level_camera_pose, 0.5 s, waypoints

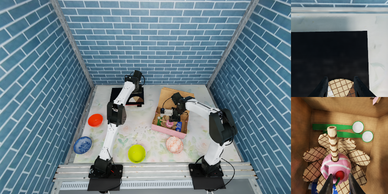R 197 814 461, -28 96 3, 14 1 99, 27. L -73 764 701, -1 89 46, 100 -1 4, 44. Camera 889, 1 77 64, 100 -1 0
R549704365472596503514501599027 L482691425499589546600499504044

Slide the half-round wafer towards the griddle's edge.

R550696366472596503514501599027 L481699425498590544600501504043
